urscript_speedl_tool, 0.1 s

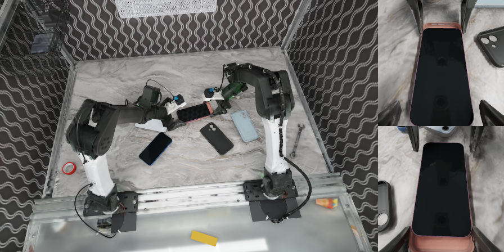R 76 833 517, -70 66 -26, -34 1 94, 75. L -54 822 475, 74 63 24, 33 -2 -94, 92. Camera 848, -2 89 46, 100 2 0

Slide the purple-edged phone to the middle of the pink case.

speedl(in_tool([0.000, 0.000, 0.000, 0.00, 0.00, 0.00]), a=5) # right
rq_move(160) # right
speedl(in_tool([-0.002, 0.003, -0.004, 0.00, 0.00, 0.00]), a=5) # left
rq_move(1) # left
